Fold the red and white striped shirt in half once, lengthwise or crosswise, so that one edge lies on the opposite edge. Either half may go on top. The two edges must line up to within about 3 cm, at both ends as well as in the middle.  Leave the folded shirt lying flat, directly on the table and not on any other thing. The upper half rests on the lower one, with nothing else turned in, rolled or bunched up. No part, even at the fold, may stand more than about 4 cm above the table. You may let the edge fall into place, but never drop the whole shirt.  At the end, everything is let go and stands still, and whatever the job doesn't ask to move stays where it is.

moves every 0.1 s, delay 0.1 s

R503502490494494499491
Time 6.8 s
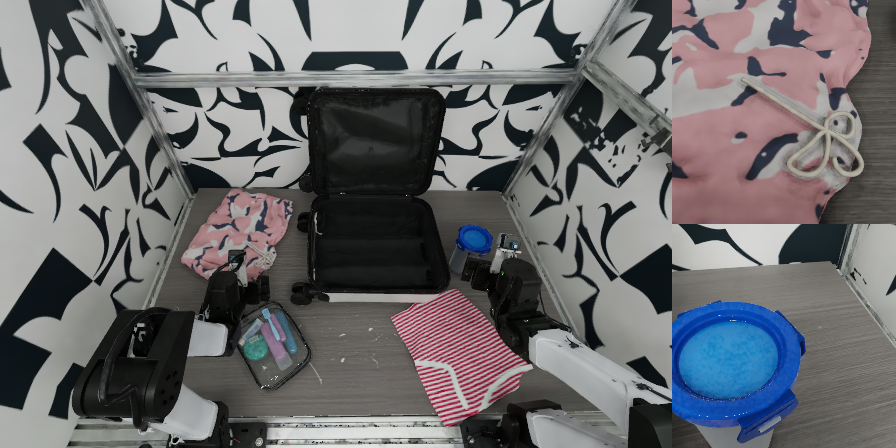C551 R599662354525536590597495475094 L442685357500547588600504498094

R506504479489489498491
R508505471485484497487
R505508467483480496492
R500518467479477496487
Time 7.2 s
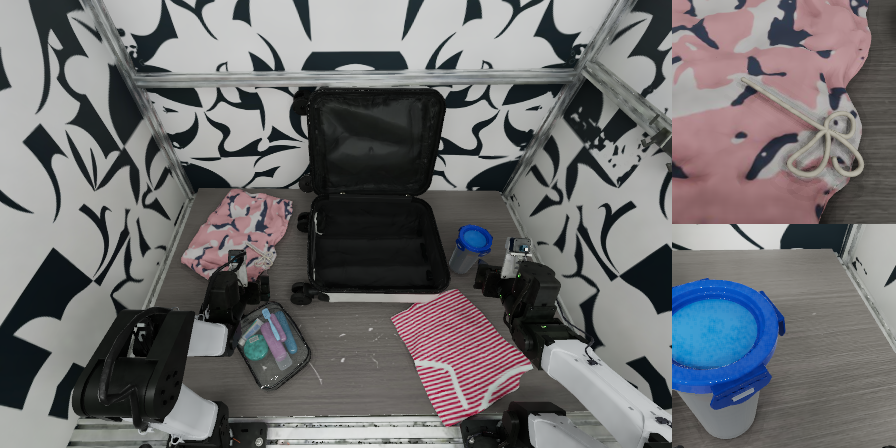C551 R603662348520543588598492482080 L442685357500547588600504498094

R496521467478475496491
R494520470479474497487
R493518471480474497491
R492520473481474497487
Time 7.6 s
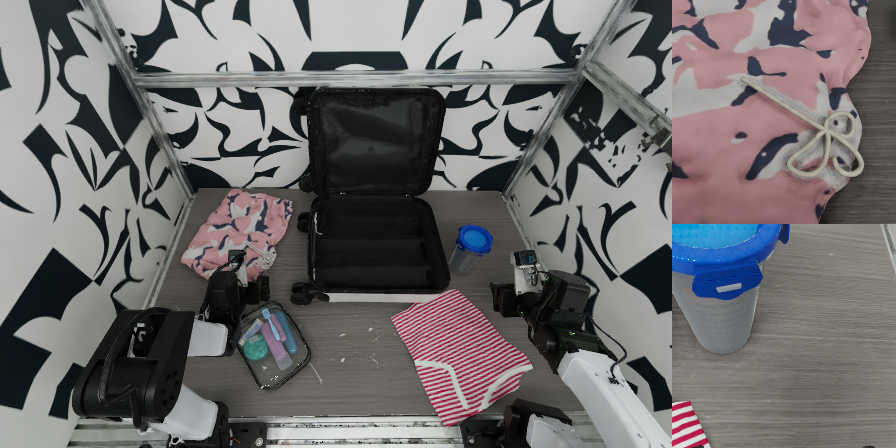C551 R607668338507561579599486502064 L442685357500547588600504498094

R492523475481473498491
R491526479482475498487
R491523483485477499492
R491518487488480499500
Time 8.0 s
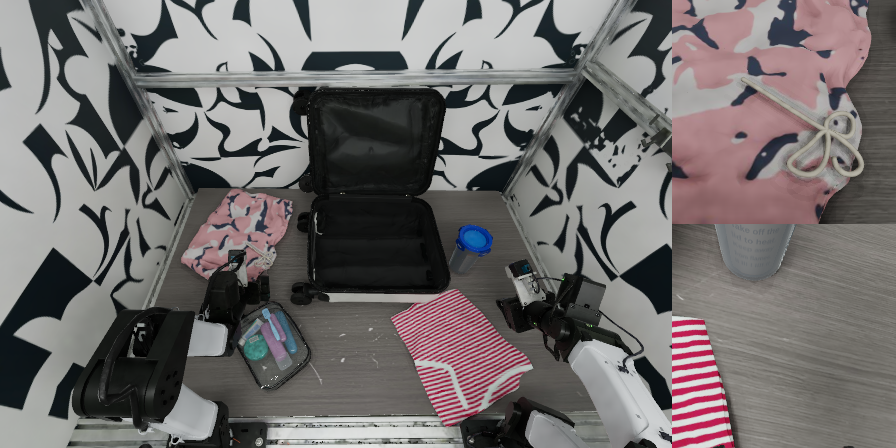C551 R608676331494575566596486525047 L442685357500547588600504498094

R493508492493486500500
R494504496495488500491
R495504497495490500491
R496506497495491501495
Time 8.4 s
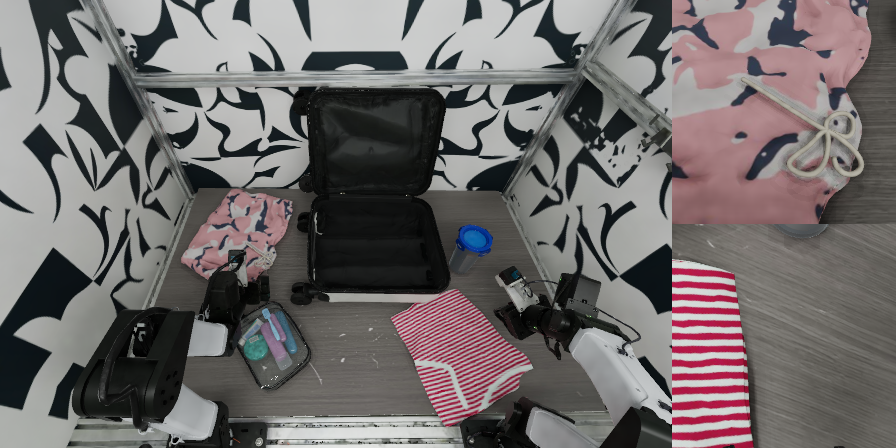C551 R607681329487581557591488539039 L442685357500547588600504498094

R496506497495492501500
R496505497495493501500
R496505498495493501500
R497504498495494501500
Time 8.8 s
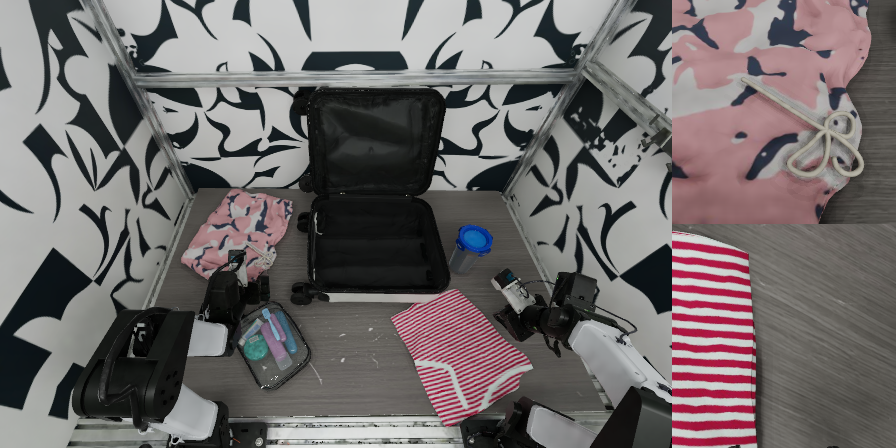C551 R606684328484584551588489546037 L442685357500547588600504498094

R497502498496495501500
R497499497498497502500
R497498498499498502500
R496498498
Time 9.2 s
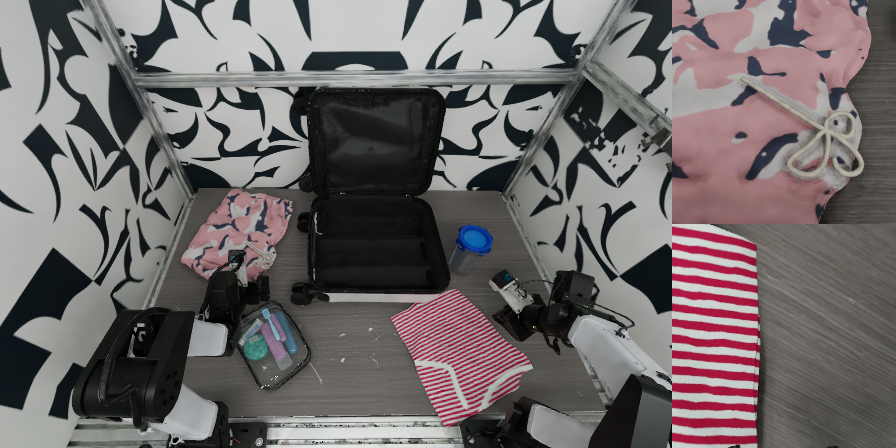C551 R606686328483586549587489549037 L442685357500547588600504498094

R496498498
R497498498
R497498498
R498497499
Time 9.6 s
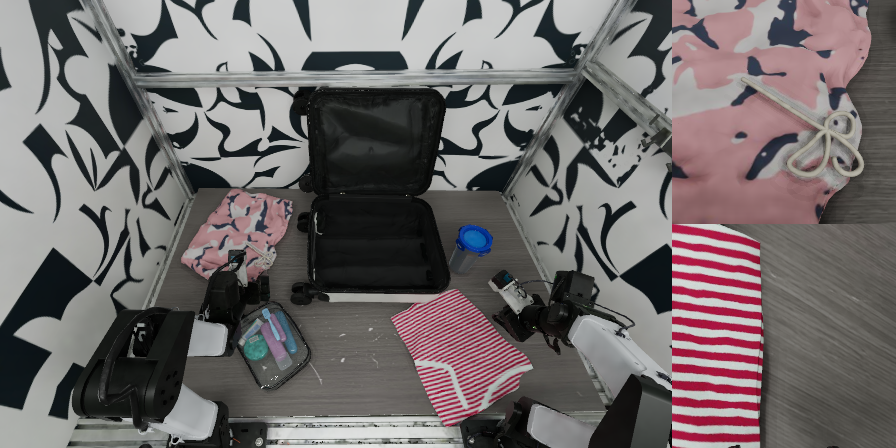C551 R606686328482586548586490550037 L442685357500547588600504498094

R498498500
hold
hold
hold
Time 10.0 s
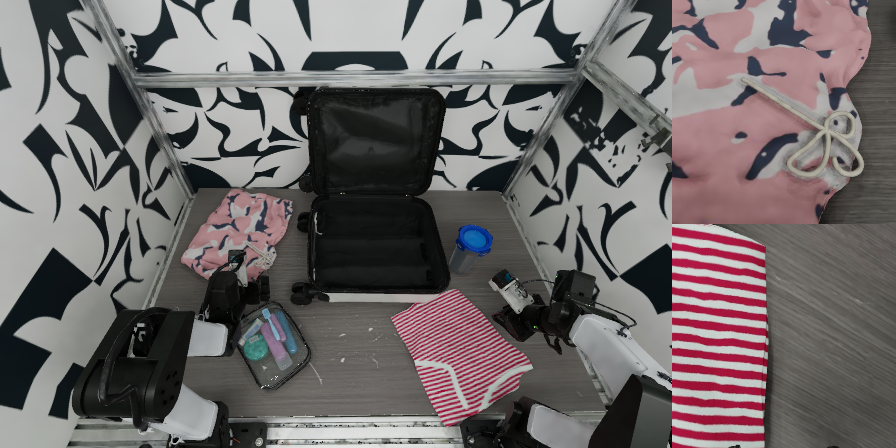C551 R606685328481586548586491550037 L442685357500547588600504498094

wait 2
R500503498498500498500
R500505496496501497500
R501508494494501496500
R502510493493502495500
R503510493493503495500
R504511493492503495500
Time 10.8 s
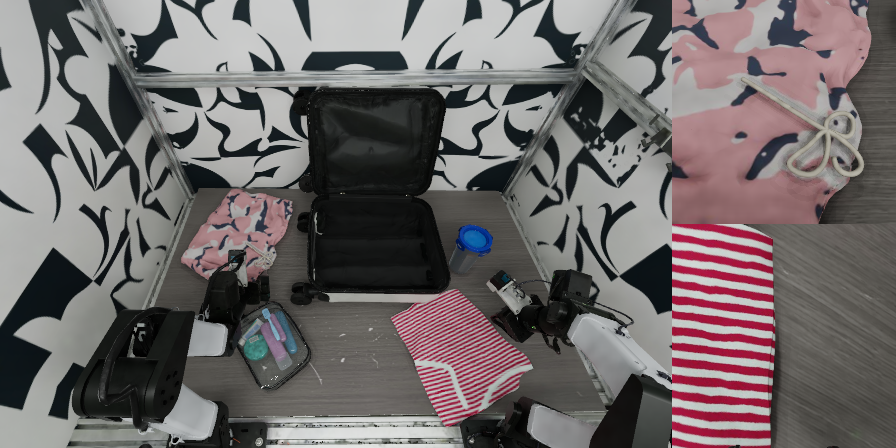C551 R605686327482587545586492551037 L442685357500547588600504498094

R505512493491504494500
R505513493491504494500
R505513494491504494500
R505511495493504494500
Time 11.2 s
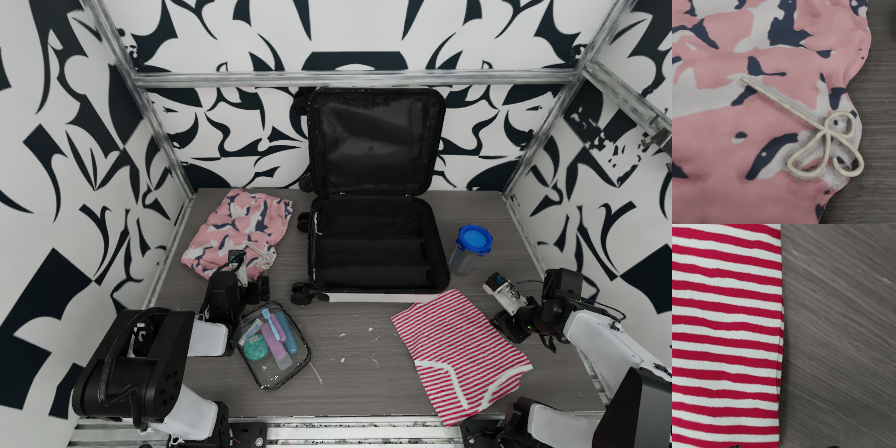C551 R605689325485591539586492551037 L442685357500547588600504498094

R505511496494503495500
R505511497496503496500
R506510497497503496500
R505510498498502496500
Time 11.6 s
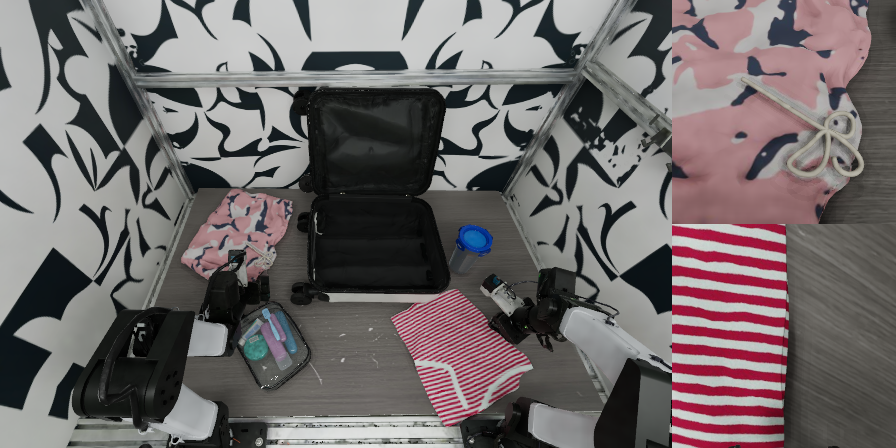C551 R605691325487593535586493550037 L442685357500547588600504498094

R504512498499502496500
R504512497499502497500
R503515496498502497500
R503516495498502498500
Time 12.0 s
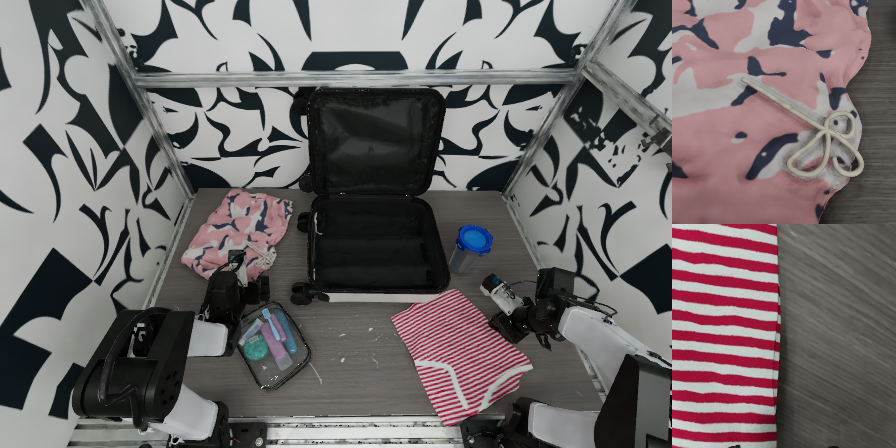C551 R605692325488592536586492550037 L442685357500547588600504498094

R503515495498502498500
R502516494498502498500
R502516495498501497500
R502515494498502497500
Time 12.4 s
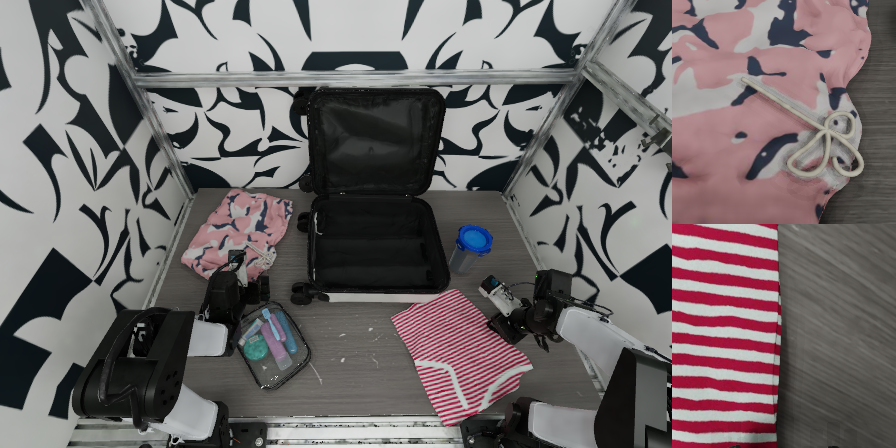C551 R606694326488592536586492550037 L442685357500547588600504498094

R502515494498502497500
R502515495498502497500
R502514495498502498500
R502516494498502498500
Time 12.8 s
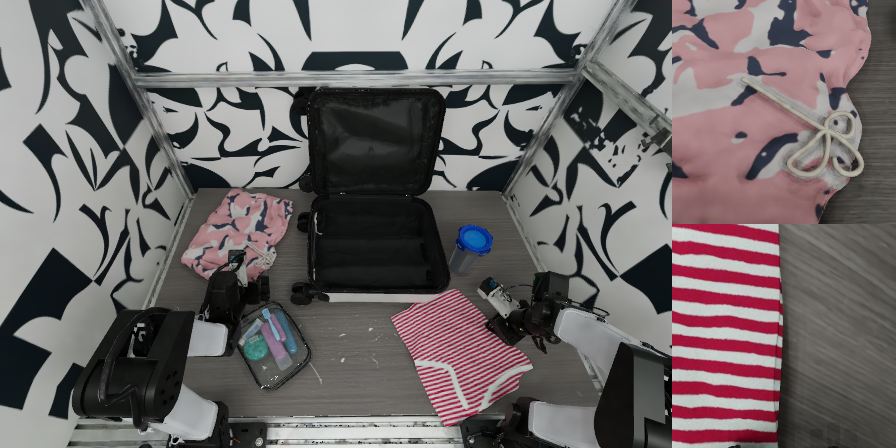C551 R606696326488592536586492550037 L442685357500547588600504498094

R500500500500500500500
R500500500
hold
R499501499
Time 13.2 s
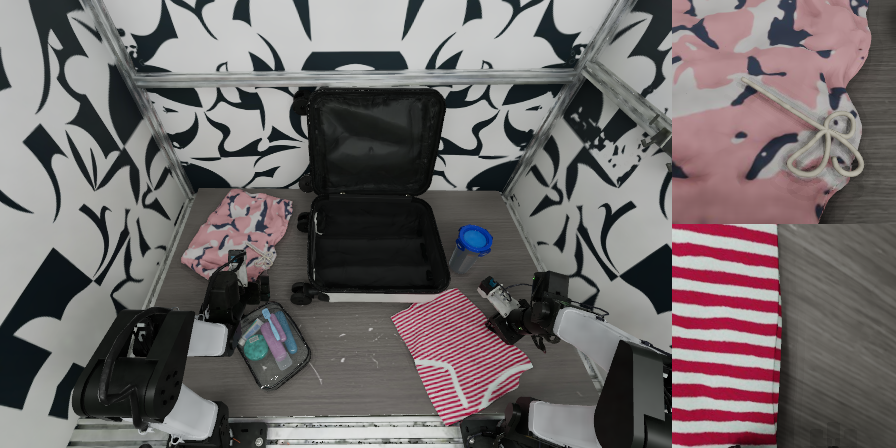C551 R606696326488592537586491550037 L442685357500547588600504498094

R499502498
R499502498
R500502498499500500464
R500502498499500500464
R501502498499500499486
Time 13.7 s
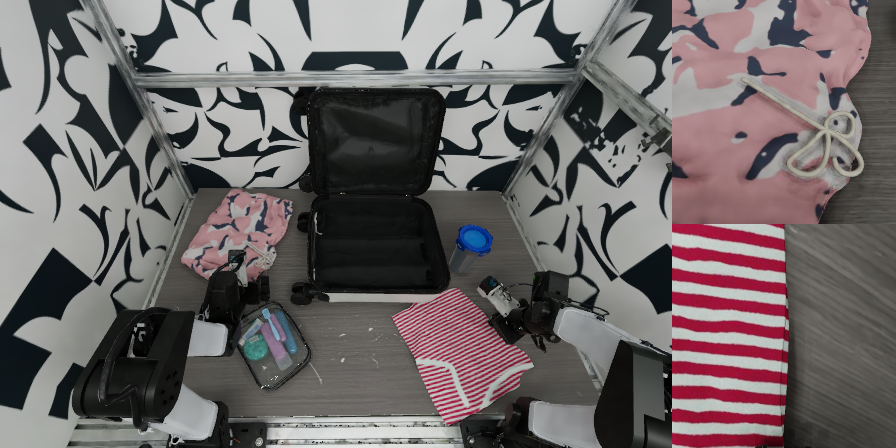C551 R605696327487592537586492550012 L442685357500547588600504498094

R500502498499500499492
R501502498499500499492
R501502498500501499492
R510492501495502497492
R520482503491504494492
R535468504489509493492
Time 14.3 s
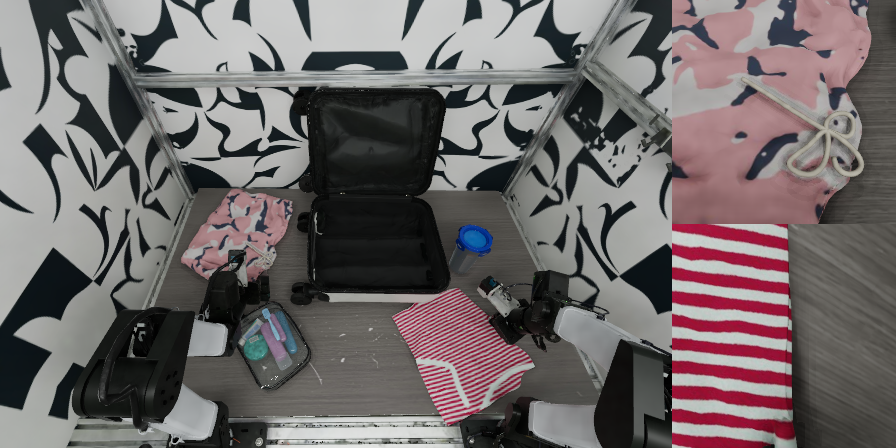C551 R606695327488593535586492550009 L442685357500547588600504498094

R545461501489513493492
R552458495491517495492
R552458492492517497492
R546462490494514498492
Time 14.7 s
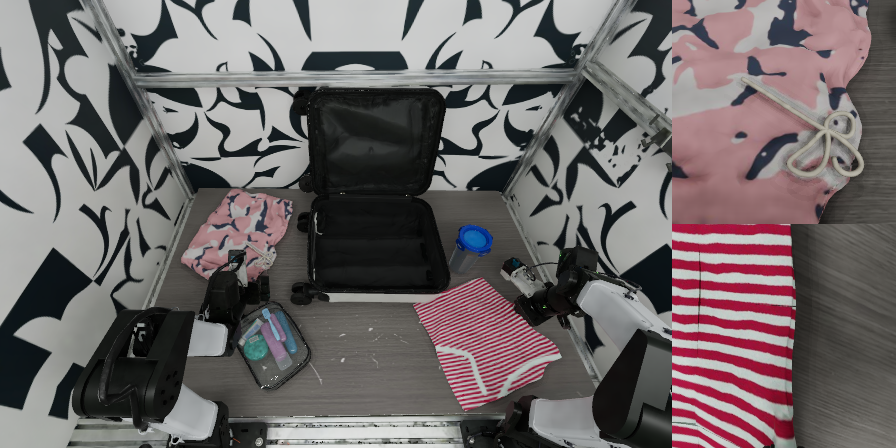C551 R620682330498596529591490539009 L442685357500547588600504498094

R540464491495511500492
R523478491495506500492
R509491492496503501492
R499500492496500501492
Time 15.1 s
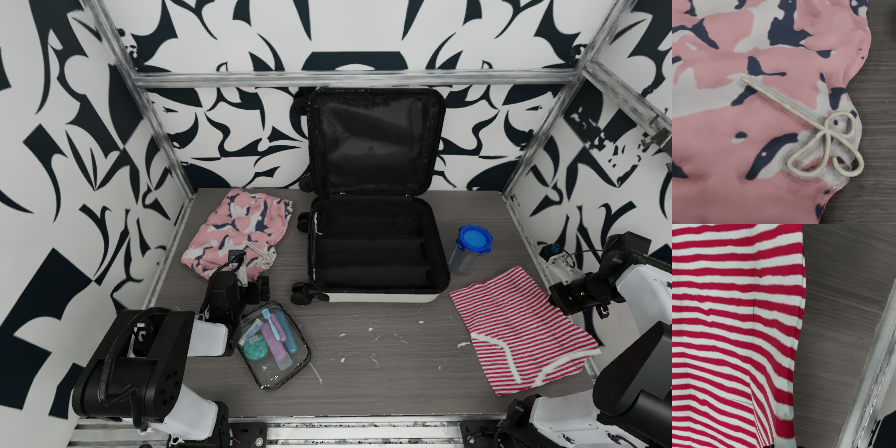C551 R633671329503596528596489527009 L442685357500547588600504498094

R498501494497500501492
R499501496
R500500497
R501500498
